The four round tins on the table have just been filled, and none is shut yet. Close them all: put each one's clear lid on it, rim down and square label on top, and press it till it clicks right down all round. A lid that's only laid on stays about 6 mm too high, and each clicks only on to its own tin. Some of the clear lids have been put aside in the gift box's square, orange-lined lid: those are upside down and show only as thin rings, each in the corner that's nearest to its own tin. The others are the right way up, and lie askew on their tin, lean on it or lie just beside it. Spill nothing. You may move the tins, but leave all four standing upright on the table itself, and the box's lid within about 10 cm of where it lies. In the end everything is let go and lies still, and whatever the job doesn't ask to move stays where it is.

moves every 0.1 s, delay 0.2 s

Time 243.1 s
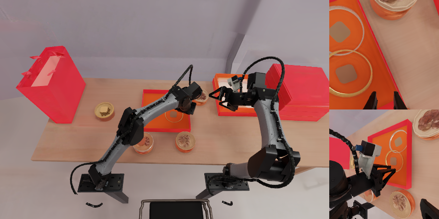C556 R567661373439564546573568503092 L538702385522592534591494458023

R499496497 L489518500501499509500
R499496497 L491519499501499507500
R500497498 L494519499501499506500
R500498498 L494521498500499506500
R500498499 L496517499501499505500
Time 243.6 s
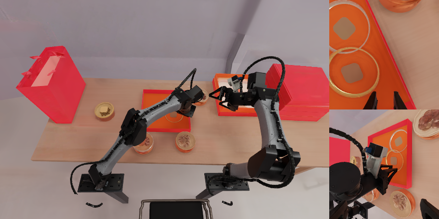C556 R567660373439564546573568502092 L536705385516592535591500458023

R500498499 L497517499501499504500
R500498500 L496517498500499505500
R500498500 L496513498500499504500
R500498500 L496510498500499504500
R500498500 L496510498500499504500
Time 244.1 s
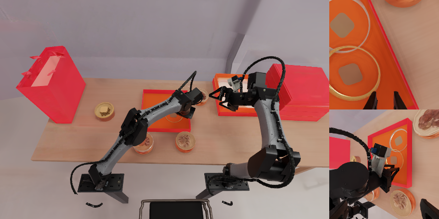C556 R567660372439564546573568502092 L535708385514593535591501458023

L495511498500499504500
L495511498500499504500
L495511498500499504500
L495509498500499504500
L495509498500499504500
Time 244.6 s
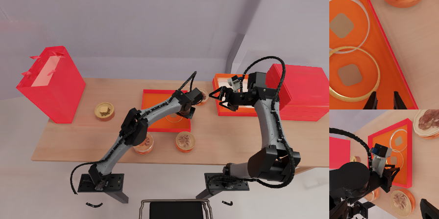C556 R567660372439564546573568502092 L536709386515592535591501458023

L495509497500499504500
L495509497500499504500
L495509497500499504500
L495508497500499504500
L495508498500499504500
L496507498500499504500
L496506498500499504500
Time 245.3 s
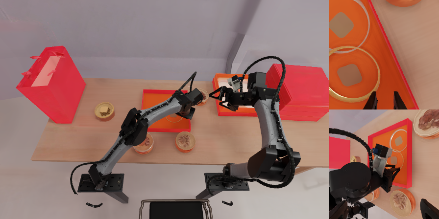C556 R567660372439564546573568502092 L535709385514593535591502458023

L496506498500499504500
L496506498499499503500
L496506498499499503500
L496506498499499503500
L496506498499499503500
L496506498499499503500
L496506498499499503500
L496506498499499503500
L497505499
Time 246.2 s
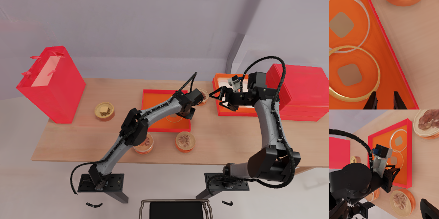C556 R567660372439564546573568502092 L535710385514593535591503458023

L498503499
hold
hold
hold
L498505501501505501500
